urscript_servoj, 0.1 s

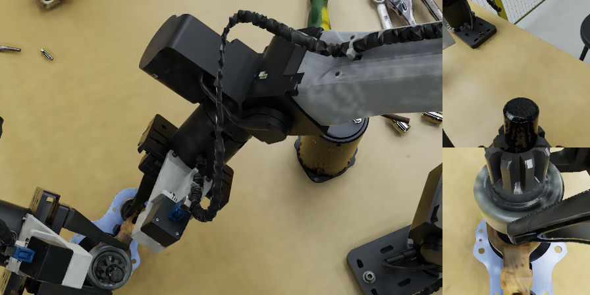R joints 44 82 38 -14 -41 -81, 146 -19 75, -16 74 -65, 73 54 43, 16. L joints -40 91 45 -37 64 98, 100 31 98, -53 -72 -44, -71 67 -24, 44. Camera -74 -15 758, 35 -15 -93, -39 -92 0
servoj([0.7631, 1.4396, 0.6634, -0.2485, -0.7077, -1.4221]) # right
rq_move(212) # right
servoj([-0.6955, 1.5827, 0.7832, -0.6530, 1.1113, 1.7080]) # left
rq_move(135) # left

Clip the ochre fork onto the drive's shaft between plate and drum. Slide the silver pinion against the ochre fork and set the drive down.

servoj([0.7612, 1.4405, 0.6664, -0.2457, -0.7295, -1.4358]) # right
rq_move(255) # right
servoj([-0.6944, 1.5864, 0.7813, -0.6661, 1.1202, 1.7089]) # left
rq_move(255) # left
